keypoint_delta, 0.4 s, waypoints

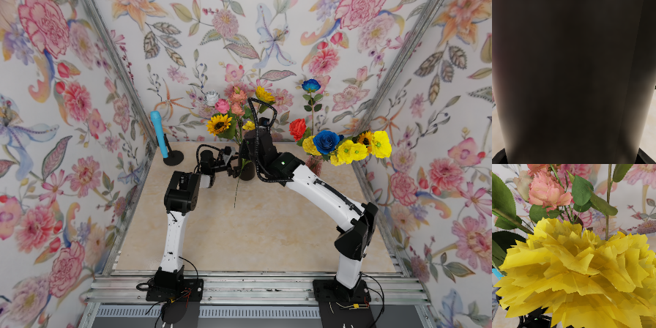R 16 536 543, -24 39 89, 93 35 10, 3. L -5 769 647, 97 1 26, 26 -1 -97, 86. Camera 881, 1 77 63, 100 -1 0

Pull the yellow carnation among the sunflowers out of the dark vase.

R544566477453542449441546448 L500500500499500506502500495
